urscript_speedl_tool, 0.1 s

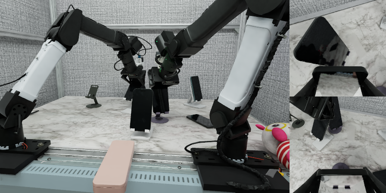R 62 118 754, -19 61 77, 97 1 24, 73. L -42 134 936, 27 82 51, 89 -1 -46, 73. Camera 276, 0 22 98, 100 0 0

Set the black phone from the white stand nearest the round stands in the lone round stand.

speedl(in_tool([0.001, -0.005, 0.004, 0.00, 0.00, 0.00]), a=5) # right
rq_move(92) # right
speedl(in_tool([0.017, -0.003, -0.008, 0.01, 0.03, 0.01]), a=5) # left
rq_move(94) # left
